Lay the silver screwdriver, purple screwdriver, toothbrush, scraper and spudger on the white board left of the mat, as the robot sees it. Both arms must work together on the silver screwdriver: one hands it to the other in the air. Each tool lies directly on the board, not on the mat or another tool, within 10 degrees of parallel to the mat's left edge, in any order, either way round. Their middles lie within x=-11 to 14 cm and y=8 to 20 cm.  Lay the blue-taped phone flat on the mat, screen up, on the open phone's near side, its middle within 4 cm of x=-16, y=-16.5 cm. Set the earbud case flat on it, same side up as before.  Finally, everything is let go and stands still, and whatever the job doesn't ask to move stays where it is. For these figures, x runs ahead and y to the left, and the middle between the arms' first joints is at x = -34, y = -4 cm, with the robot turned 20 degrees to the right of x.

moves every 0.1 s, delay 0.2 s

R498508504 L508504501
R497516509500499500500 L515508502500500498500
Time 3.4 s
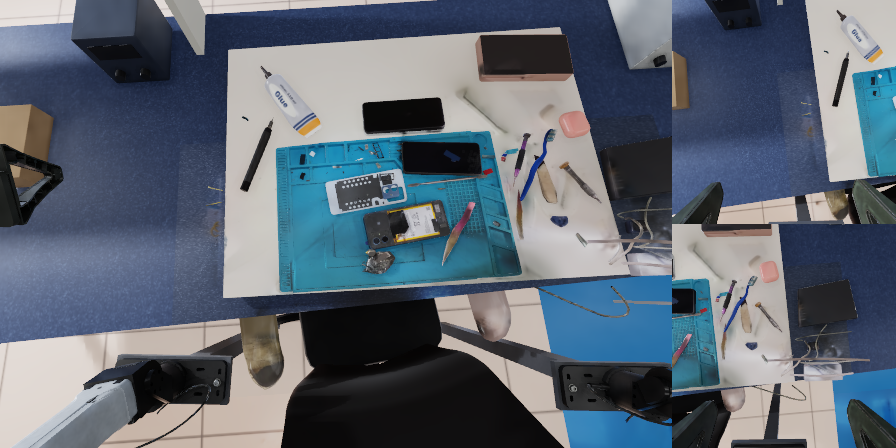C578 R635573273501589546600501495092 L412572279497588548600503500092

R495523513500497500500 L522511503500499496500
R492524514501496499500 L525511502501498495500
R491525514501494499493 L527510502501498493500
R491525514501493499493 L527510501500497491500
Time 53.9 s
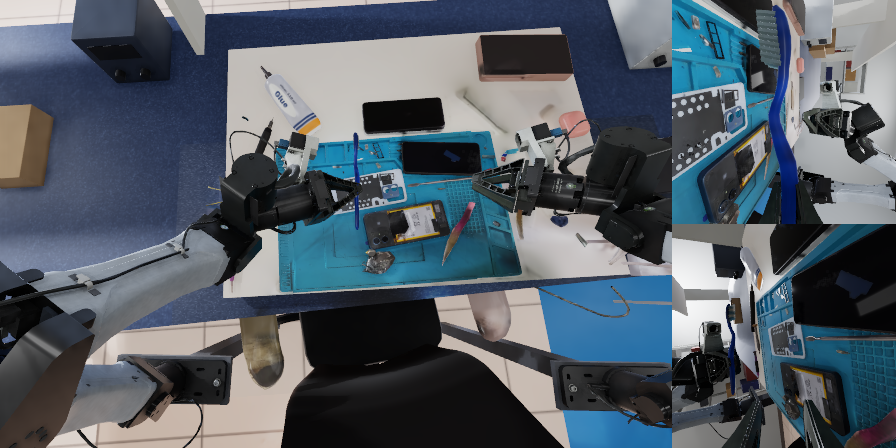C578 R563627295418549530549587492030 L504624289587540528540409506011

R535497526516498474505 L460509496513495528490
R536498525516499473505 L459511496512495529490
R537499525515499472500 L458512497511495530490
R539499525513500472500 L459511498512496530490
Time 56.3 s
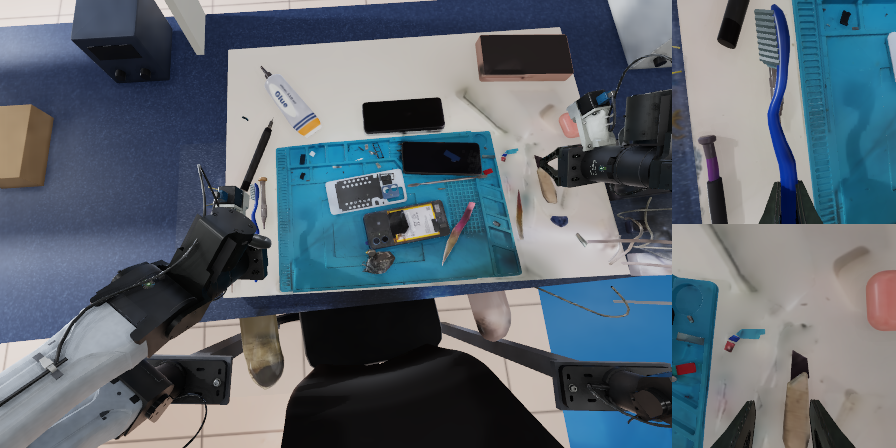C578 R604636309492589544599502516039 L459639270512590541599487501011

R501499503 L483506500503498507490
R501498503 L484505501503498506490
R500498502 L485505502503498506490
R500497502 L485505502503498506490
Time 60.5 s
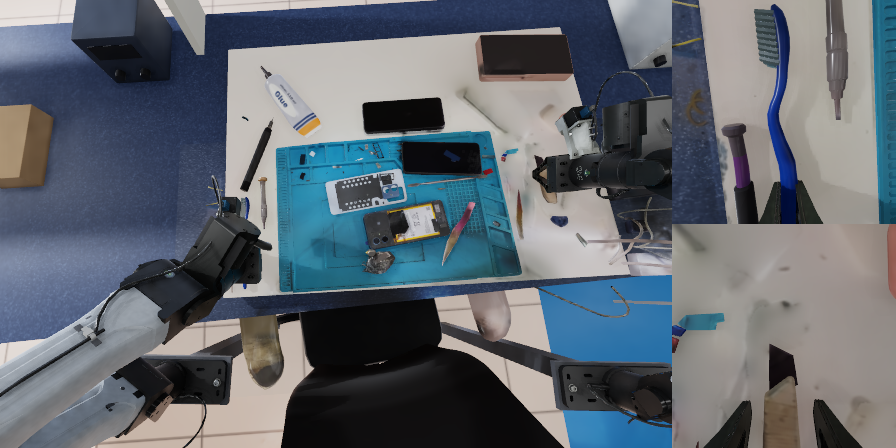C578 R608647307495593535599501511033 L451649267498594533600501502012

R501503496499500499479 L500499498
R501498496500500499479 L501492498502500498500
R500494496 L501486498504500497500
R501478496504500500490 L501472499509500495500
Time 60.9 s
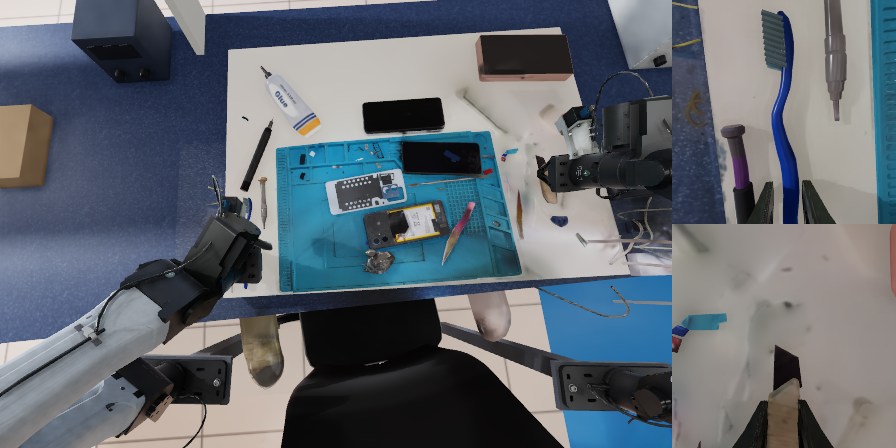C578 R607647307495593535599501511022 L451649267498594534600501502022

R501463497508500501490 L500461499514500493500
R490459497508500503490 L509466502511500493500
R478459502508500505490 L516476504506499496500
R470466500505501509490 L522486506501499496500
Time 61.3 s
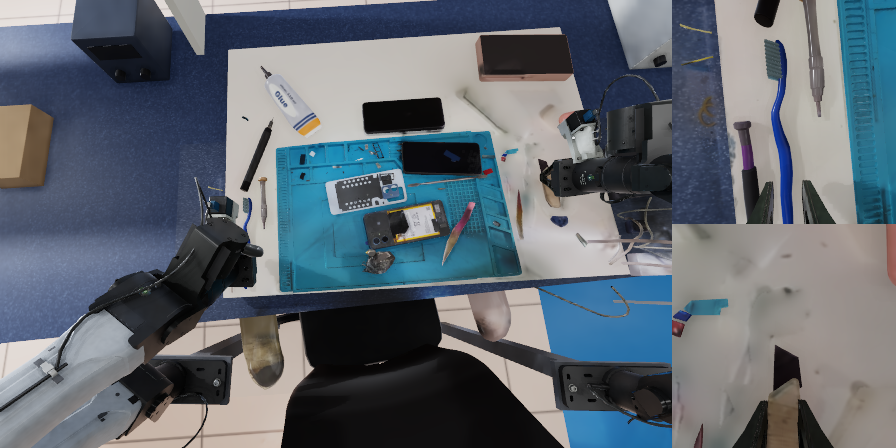C578 R608645305495593536599501511022 L452641267504591542600495501022

R463469499503501514490 L527481512502498493500
R461466501503502520490 L530479514503498490504
R459461502504502526490 L532479513502499488500
R456459502503502529490 L534480512501499484507
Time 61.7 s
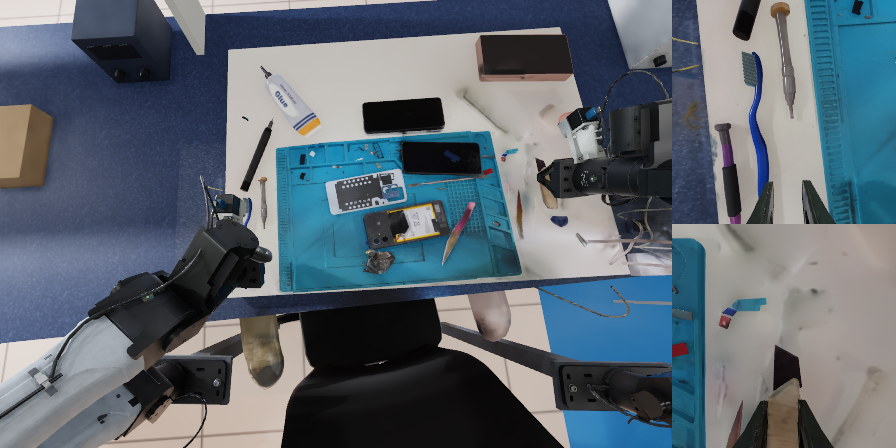C578 R601640302488593536599509510022 L459638268507590543600492501023

R454460500502501531490 L536479513501500481505
R453462498502501532490 L537480511500501478507
R452463495501500533490 L538480510499502476505
R453465491499500533490 L538480509498503474508
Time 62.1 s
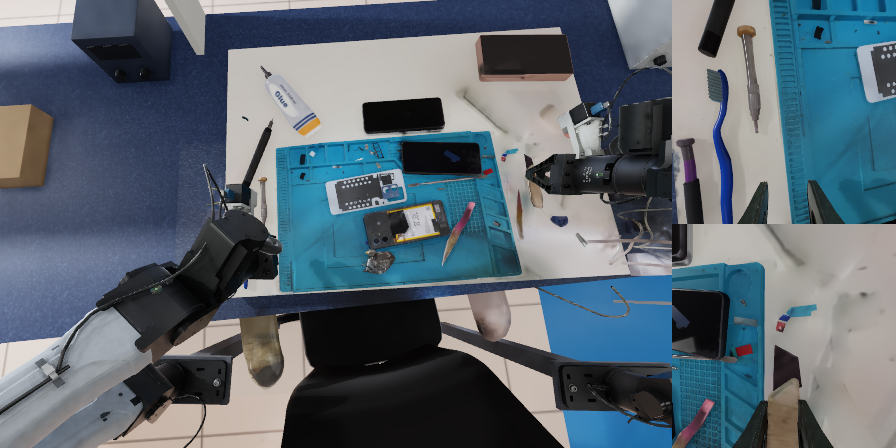C578 R592635303468587537595531508022 L466635271518588544598480501030

R454465490498499533490 L537480509497503472506
R454465488497499533490 L535481508496502471509
R455464487496499532490 L534484505495503471507
R455464486496498532490 L531488502494504472509
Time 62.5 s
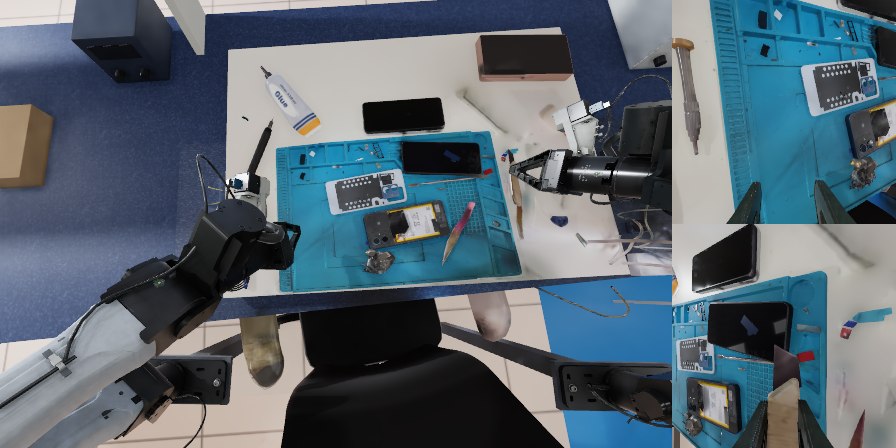C578 R581631302445574539581558506022 L477631275540580545590456499040

R456464486495498532490 L529493499492504472506
R458465484494498532490 L528495497491505473509
R459468482492498531490 L528495497491505473507
R460472482490498530490 L527495497491505473509
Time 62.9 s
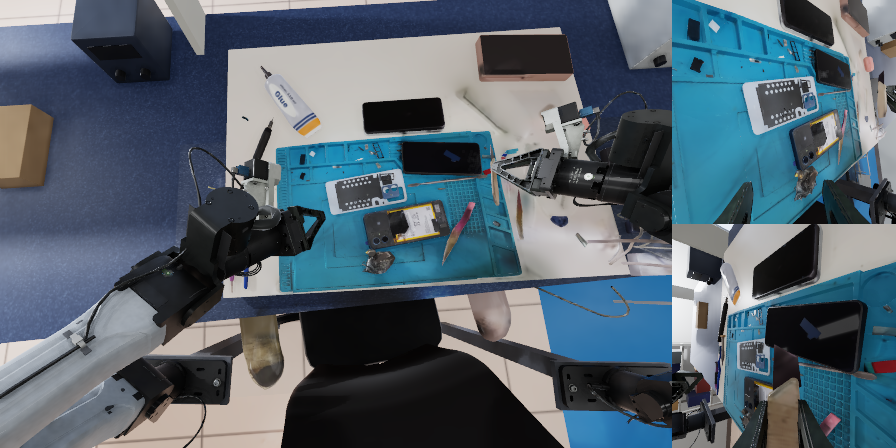C578 R569626301425553540560579508022 L488626279563564544573431497052

R461477482488497530490 L527495497491505473506
R462486483485497528490 L526496497490505474509
R464493483483497527490 L525497497489505475506
R463495486484497523490 L525497497489506477508
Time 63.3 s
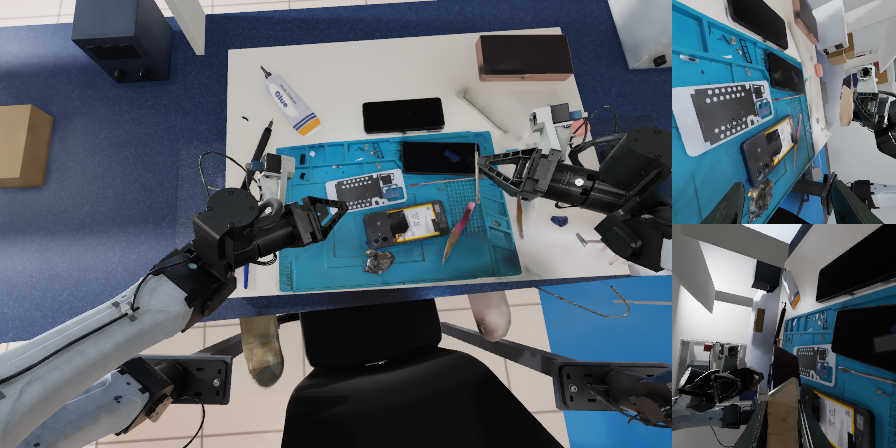C578 R557616299412524540531594513022 L498622282581542541549413494063

R464497489484497520490 L526498496489506479505
R464500493487499515490 L527497497490506482506
R465501498490501511490 L530493498491506483500
R466501503493502507490 L533487503494505484505
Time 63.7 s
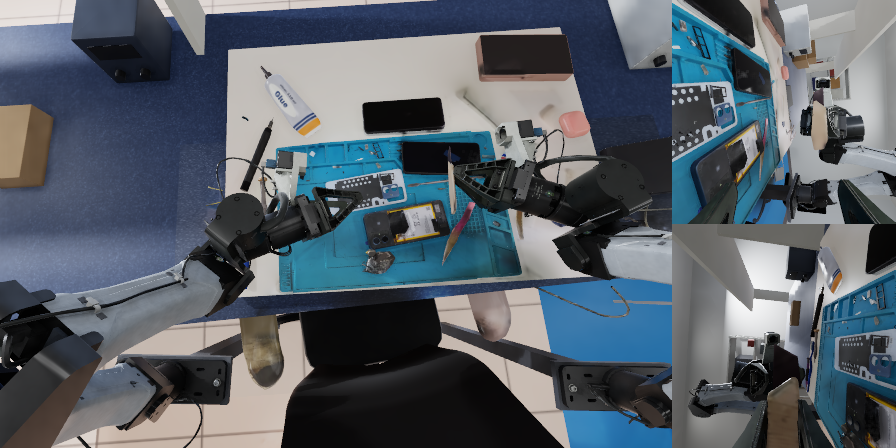C578 R545616294406504534507600506022 L505622284590523538525403498073

R466496508498503505490 L533484505496504485500
R476489511502503505490 L533486505497503488500
R485484511503503504490 L531487505497502490500
R491483511503503504490 L522487505499501493500
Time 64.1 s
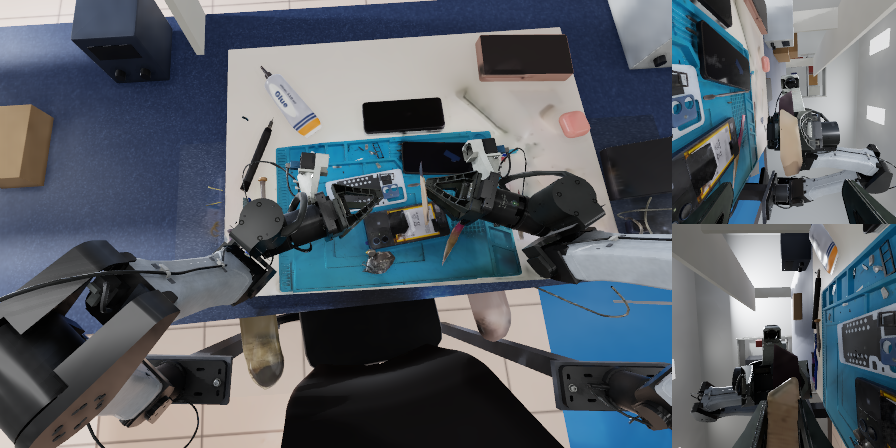C578 R536622291406504533503600495022 L515621284594511533510401502078

R492482509503502504490 L519488505500500494500
R492483508503501504490 L519488506500499495500
R491483507504501503490 L521490505501499496500
R493487505503500503490 L516490504501499497500
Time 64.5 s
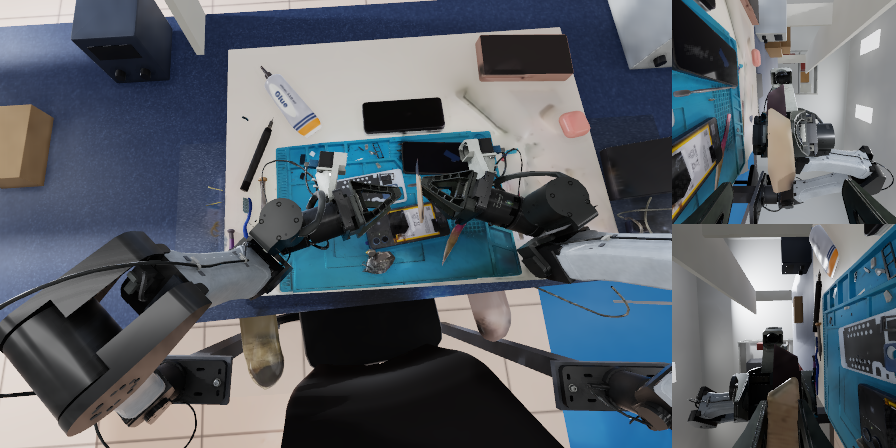C578 R534621293406503535501600496022 L522620285595506531504400505078

R496492502 L513492504
R498495501 L512493504
R499497501 L513493504
R500498500 L513494503
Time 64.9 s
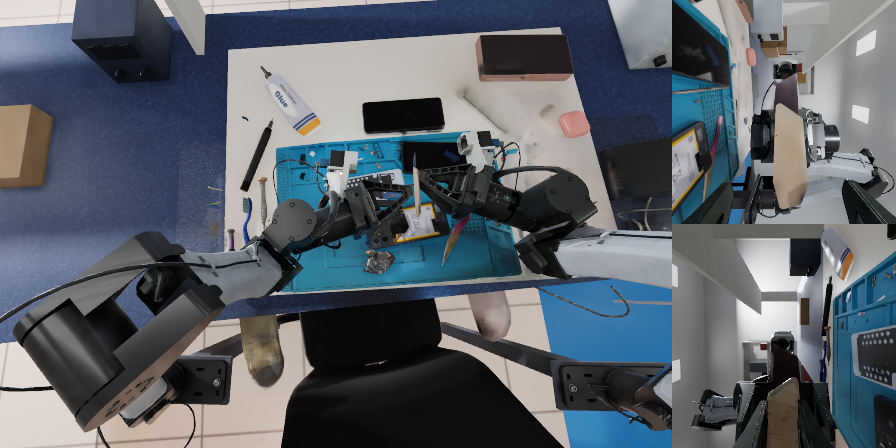C578 R533619294406500535499600498022 L526619285595504532503400504078

L513493503
L513493503
L510493503
L507493503
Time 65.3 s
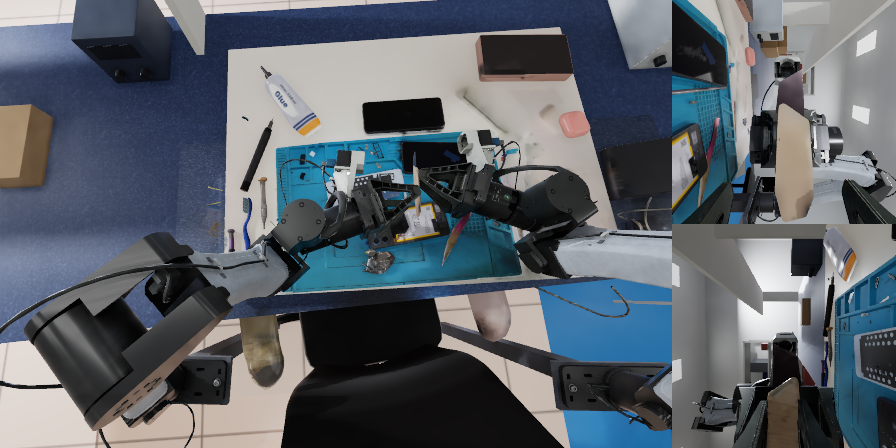C578 R533618294406499535499600498022 L529619285595504532503400504078

L505494503
L505494503
L504495501
L503497500
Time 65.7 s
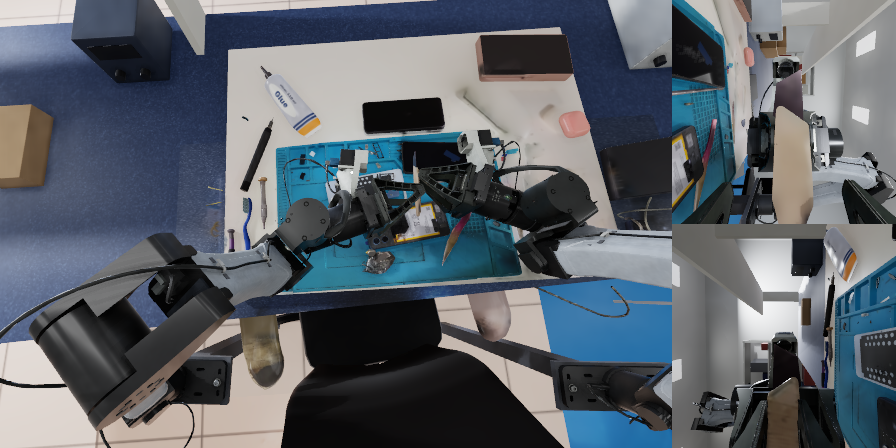C578 R533618294406499535499600498022 L530618285595504532503400504078

hold
hold
hold
L500500501500500500460
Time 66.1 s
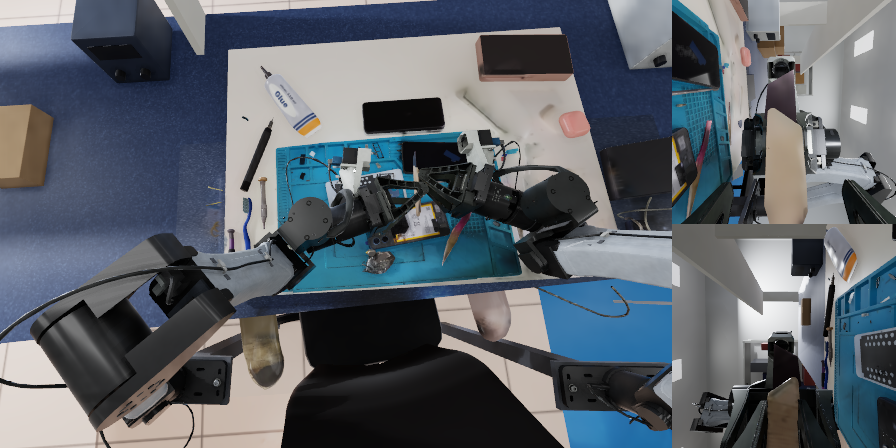C578 R533618294406499535499600498022 L531617286595503532502400504078

L500501501500500500460
L500501500500500500460
L500500500500500500461
L500499500500500500472
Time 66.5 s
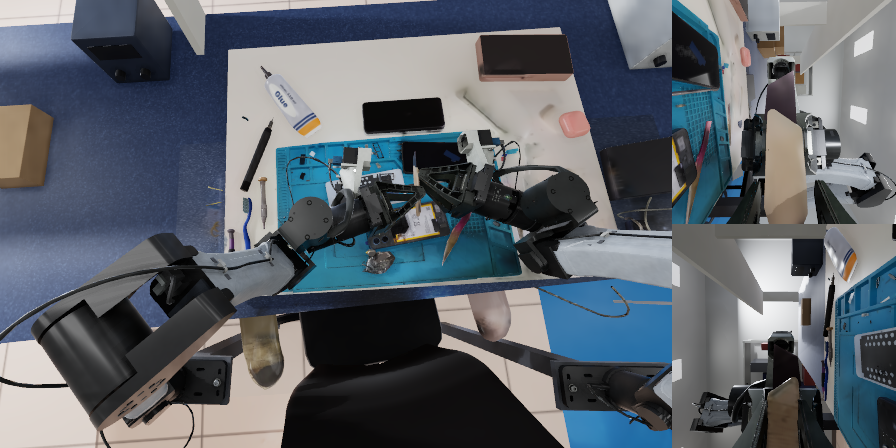C578 R533618294406499535499600498022 L531617286595503532502400504034

L500498500500500500474
L500498500500500499474
L500498500500500499474
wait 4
R500501500500500499518
R501501500500500499518
R504501500500500499515 L498499500
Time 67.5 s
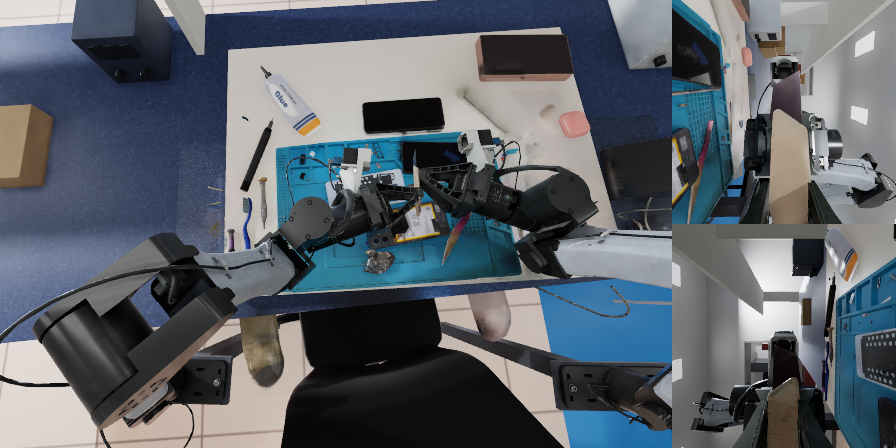C578 R533618294406499535498600498024 L531618286595503532502400504027

R506499500 L497500500
R508500500 L486501499
R510500498 L476503498501501502490
R513500499 L467507493500501505490
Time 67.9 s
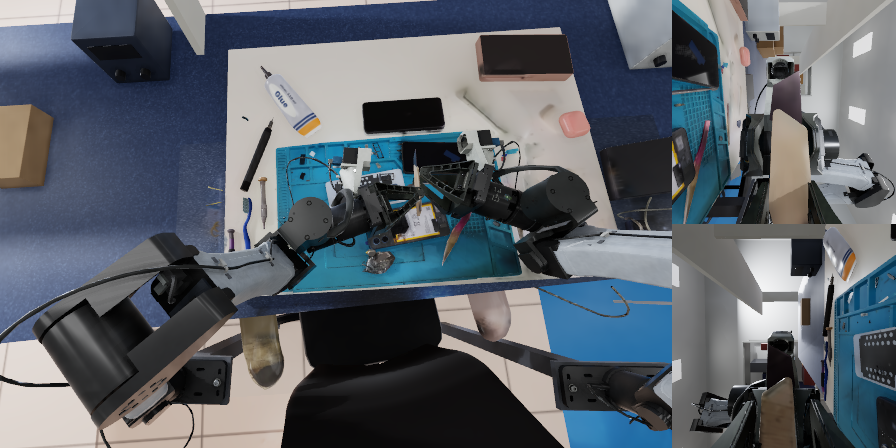C578 R533618294406500535499600498039 L531617286595502532501400504027

R514499499 L463505491501501507490
R514497499504498499500 L465498487503501509490
R513496498506496497500 L466499484504502512490
R512497499512492493500 L466502482505502517490
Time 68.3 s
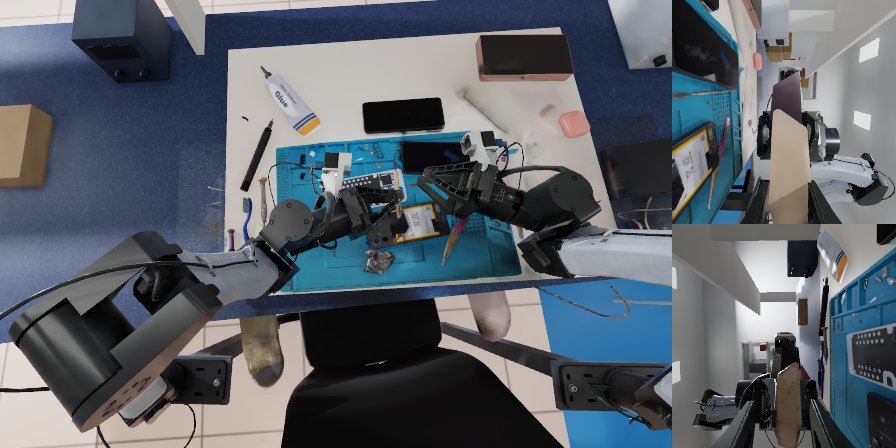C578 R535620294406501535500600497039 L522620285594508534505400508027

R511498498516488489500 L466502482506502520490
R508493499521485489500 L467501482508502522490
R505483502526482490500 L467500482509502523490
R503478503529481491495 L467502484510501524490
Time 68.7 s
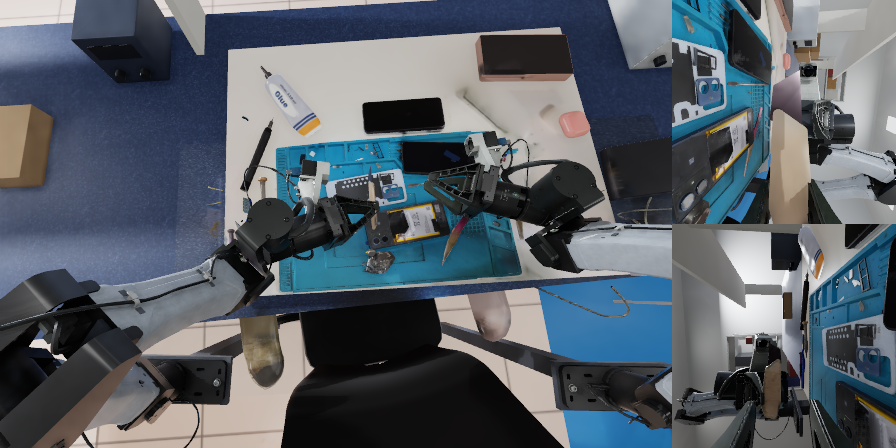C578 R539626294405511529511599498039 L512623281590528533525404511027

R502478503531480491495 L465504486510501525490
R502479503532480492500 L465506488510500525490
R501479505533480493500 L465507489510500526490
R501479506534480493500 L466506490510500526490
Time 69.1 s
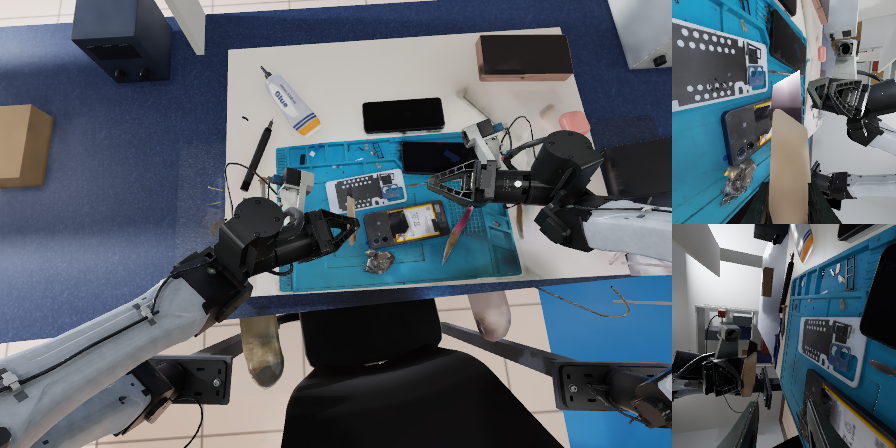C578 R541629295404525513526596513035 L503625274580551532550414510027

R501479508535480494500 L468504491510500526490
R501480510535479494495 L471501493511500525490
R501483512535479494495 L472498495511501525490
R500488514534480494500 L471499495510500525490
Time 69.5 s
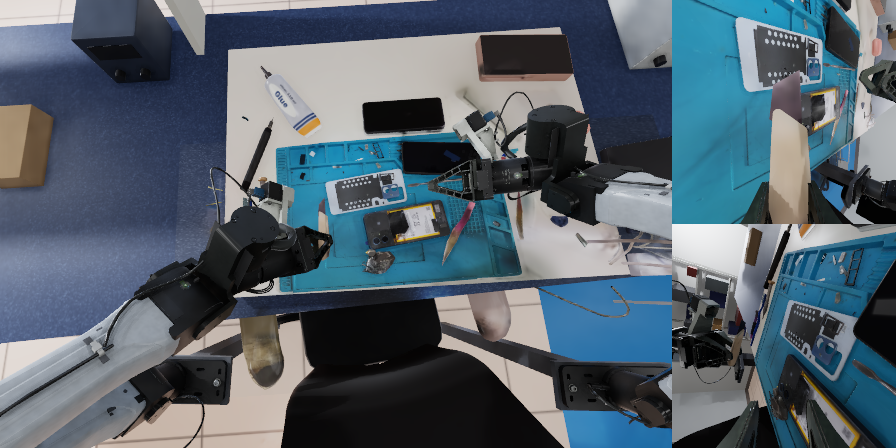C578 R542630295407538499535587535033 L491631269562572532573433510027

R500497514532481493500 L470500495509500526490
R501507514529482490500 L470502495509500526490
R501510513528482489500 L469502496508500526490
R500509514528482489494 L469503496508500523490
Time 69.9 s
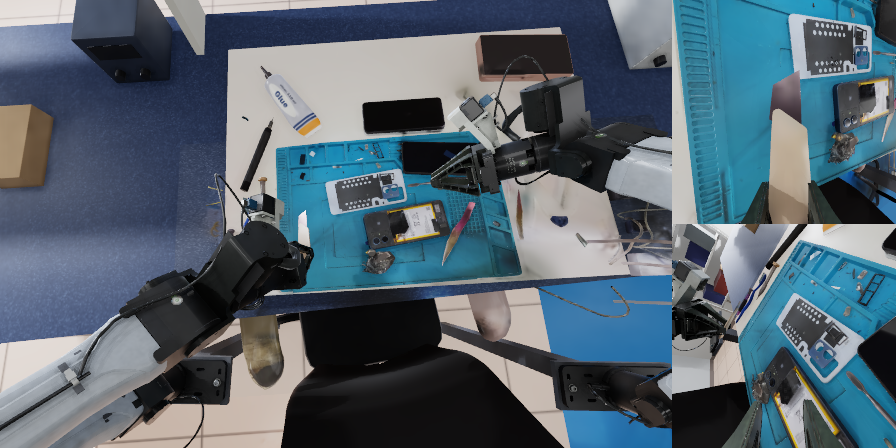C578 R542627297413548490533572560030 L482634264539585534589456508027

R500508514527482488494 L469503496508500521490
R498509512526482487500 L469504494507500518490
R497510511525481487500 L467507492506500516490
R498508508518486491500 L473507494504500512490
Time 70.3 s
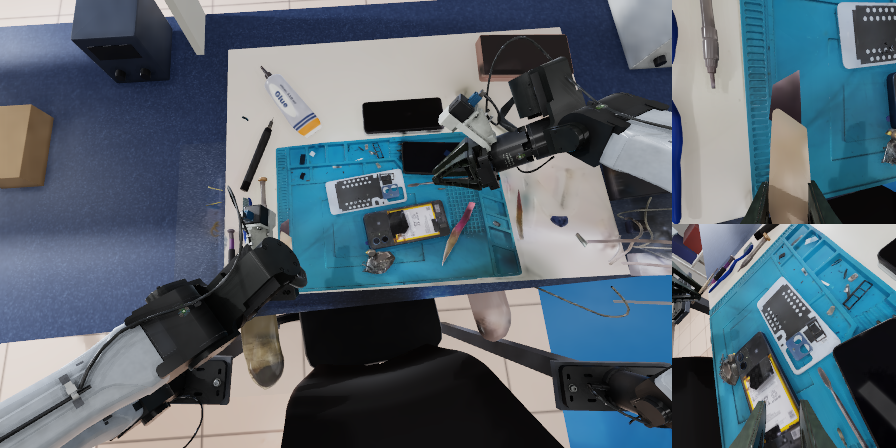C578 R544629300423562488530553579025 L473637261518591537597478507027

R499509508517487491500 L472512491502500510490
R500509507515488491500 L473514490501501509490
R498508507514489492500 L474514489500502508490
R497508507515488490495 L480510492501502506490
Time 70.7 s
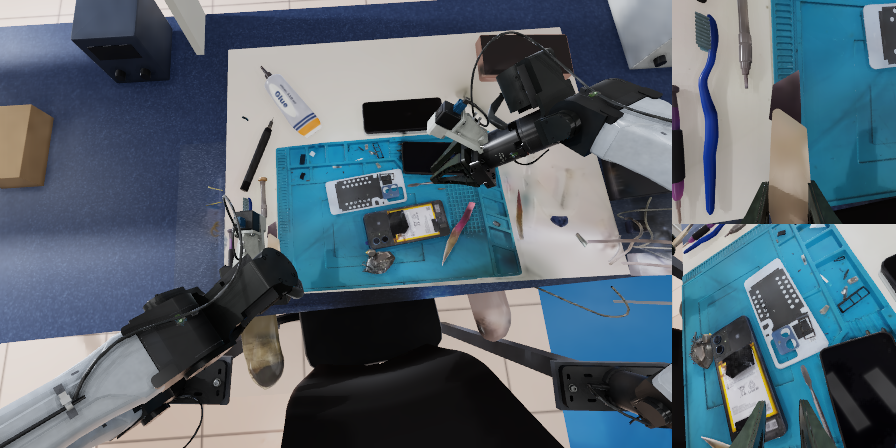C578 R544631302433574489522533592025 L467639259509591541599487508027

R498509507516486488495 L486506494501502505490
R498510508518485486500 L489505495501502504490
R498511509519484485500 L490505496500502504490
R500512509519484485500 L489505496500501504490
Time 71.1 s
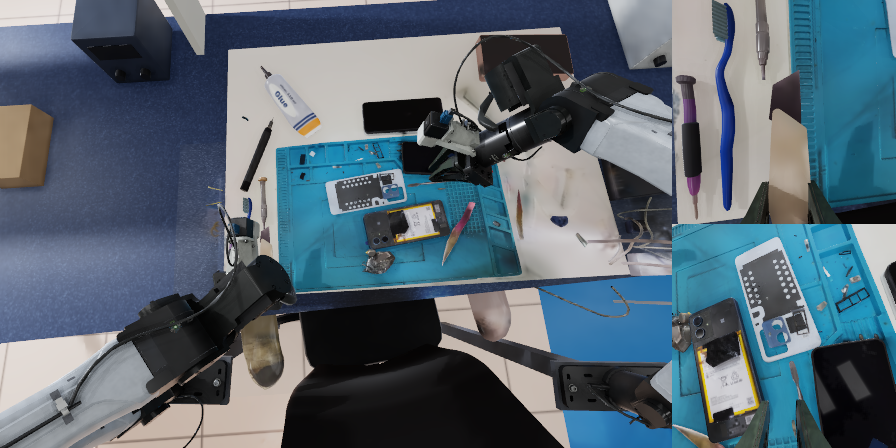C578 R543632303442581492514520597020 L464640258507591541599489507027

R500512510519484485500 L490505496500501504490
R501509508513488489500 L492504496500501503490
R501508508510491491500 L494502498
R501508508508493493500 L496501499
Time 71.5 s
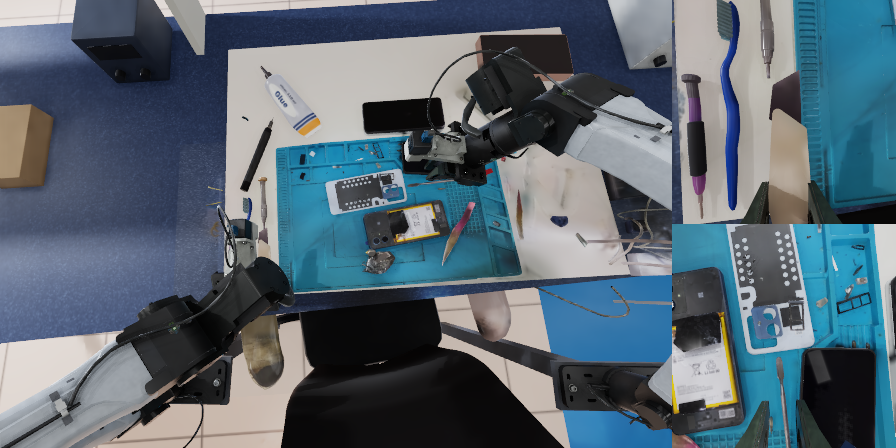C578 R542635305455589499500501600020 L463640258506591542599490507027

R500507506506495495500 L498501499
R498505504504497497500 L499501499
R497503503502498499500
R496502502
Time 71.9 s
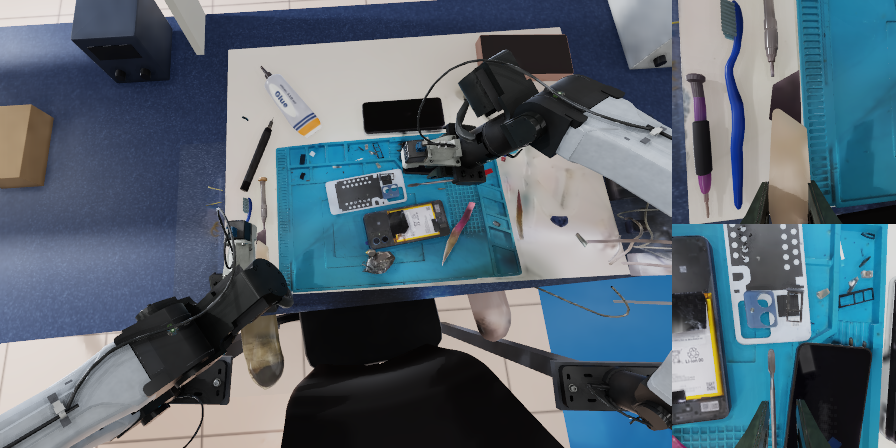C578 R543636306461592503493494600020 L462641257505591542599492506027

R496502502
R496502502
R496501502
R496500502
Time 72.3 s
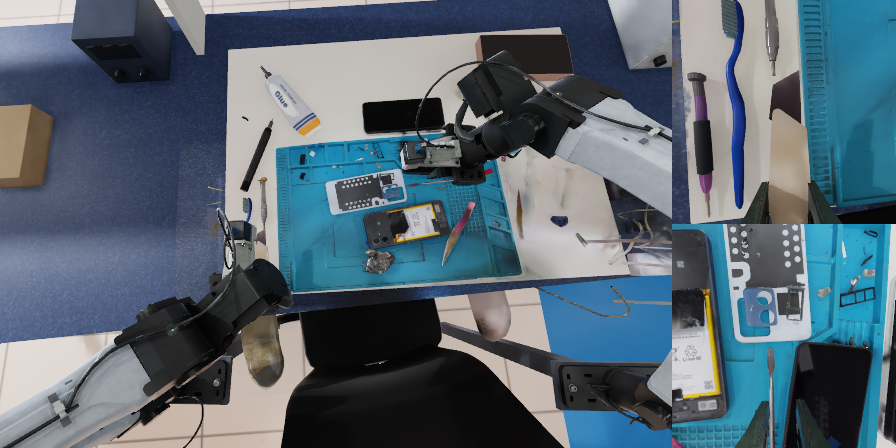C578 R543637306462592503492494599020 L462641257505591542600492506027

R497498501
hold
hold
hold
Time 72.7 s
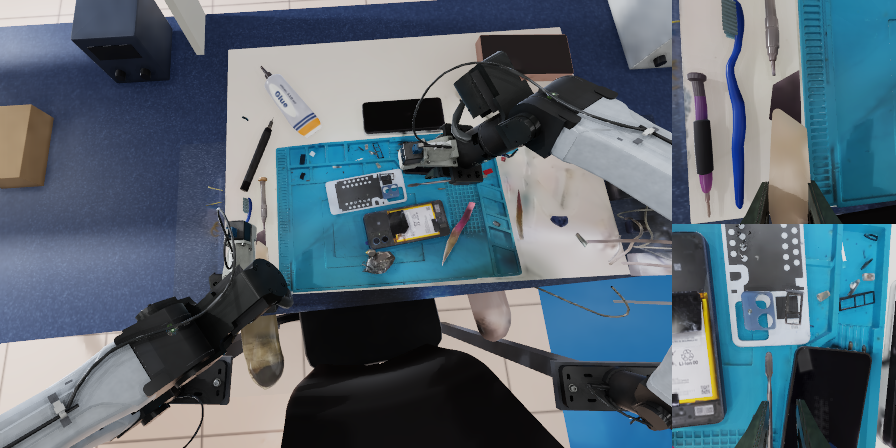C578 R542637306462592503491493599020 L462641257505591542600492506027

R494499499 L500507500498500502490
R488499497500501500500 L500513499496500503490
R485500495 L500517499495500504490
R486502494 L501516501495500503490
R490502495498503500500 L502513501496500502490
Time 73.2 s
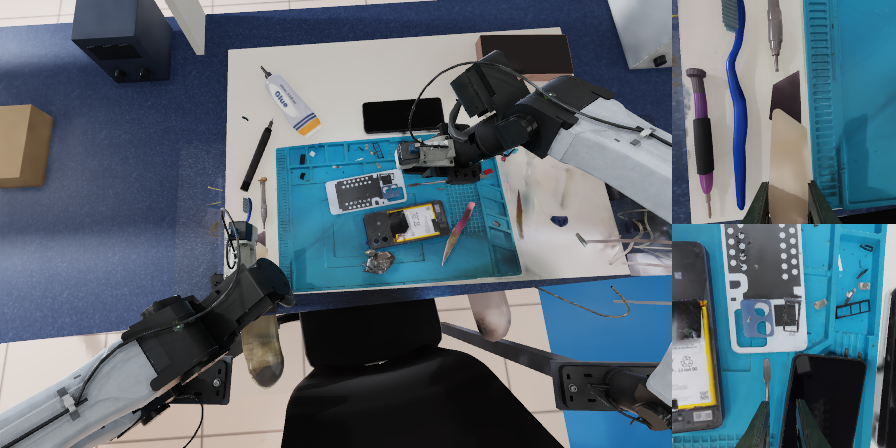C578 R540636306461592504490492599020 L461643257502592540600495506027

R494502498498504500500 L503510502496500501490
R497501499498504499500 L504508502497500500490
R499501500499503499500 L505508503497500500490
L506505503
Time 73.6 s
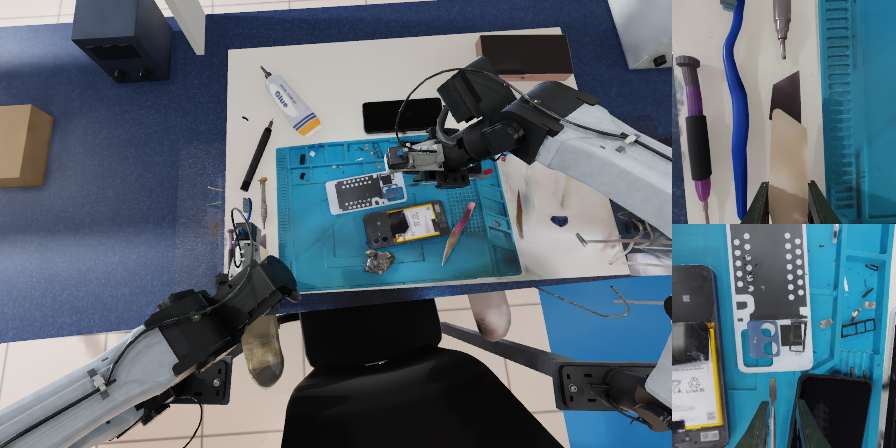C578 R536636305461592503490492599020 L460647256498593536600500506027

R502502499 L506505503497500499490
R502502499 L507503504498500498490
R502502498 L507503504498500498490
R502502498 L508502505
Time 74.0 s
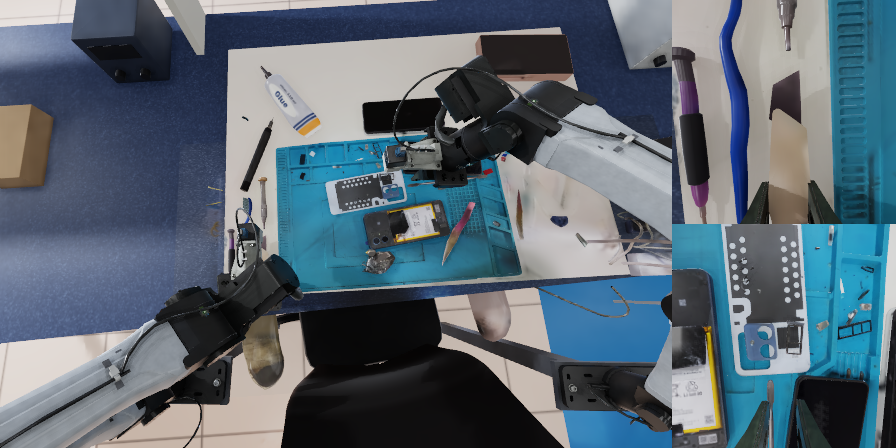C578 R536636305461592504491492599020 L460649256495594534600503506027

R502502498 L507502504
R502502498 L507502504
R501502498 L506502503498501498490
R501502498 L506502503498501498490
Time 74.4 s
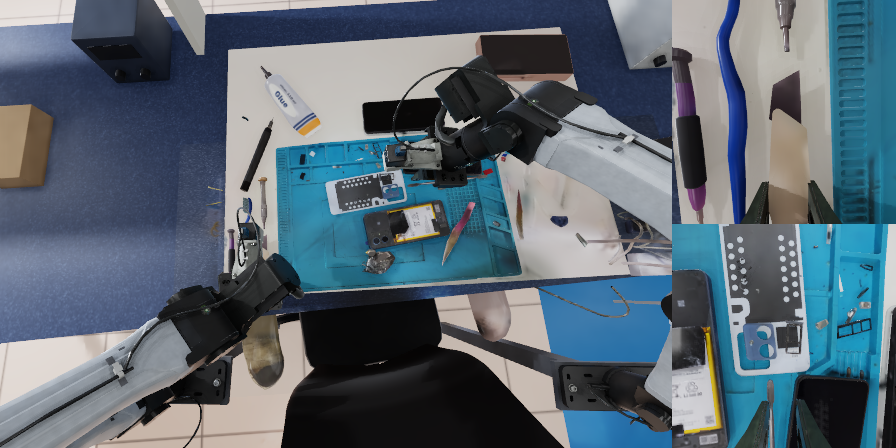C578 R536636305462592504493492599020 L460649256495594534600503506027

R501502498 L506502503
R501502498 L505502501
R501502498 L504502500
R501502498 L503502499
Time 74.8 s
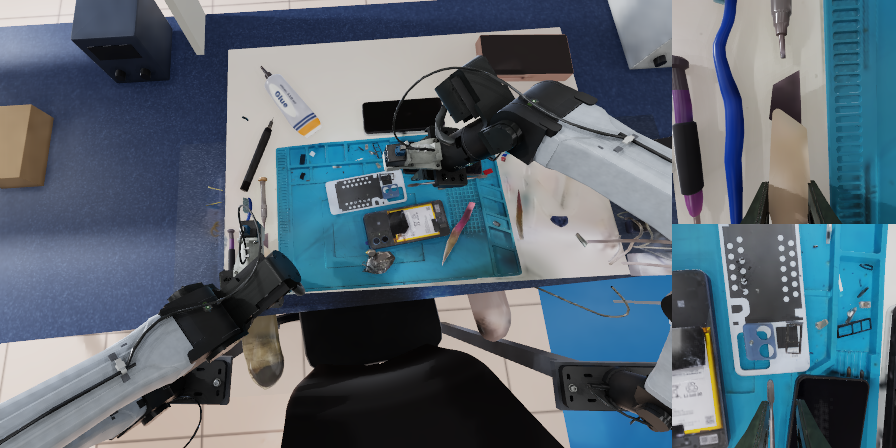C578 R536636305462592504493492599020 L461649257496594534600502506027

R501502499 L502502498
R501502499 L502502498
R501501499 L502502498
L502502498
L502502498
R495496496 L502502498498500499514
R489491492500499500500 L502501498498500499511
R480487489500498501500 L502500498499500499509
